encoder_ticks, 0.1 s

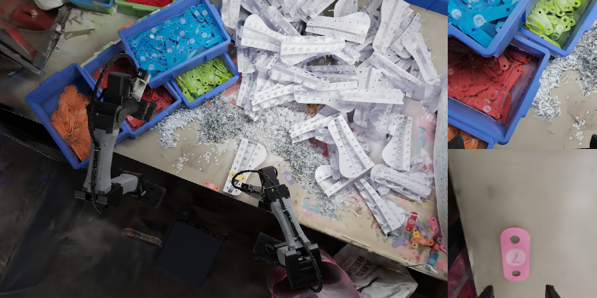R joints 38 83 46 -53 1 -56, 172 -176 42, 1 -1 -100, 100 7 0, 38. L joints 12 76 99 -85 6 12, 271 350 313, 47 0 -88, -3 -100 -1, 93. Camera 51 -40 1408, 16 7 -98, 41 -91 0
2485,2993,2571,1441,2057,1414,38,2184,2917,3169,1085,2111,2189,93

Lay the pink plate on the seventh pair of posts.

2486,2995,2568,1449,2051,1409,40,2184,2917,3169,1085,2111,2189,93
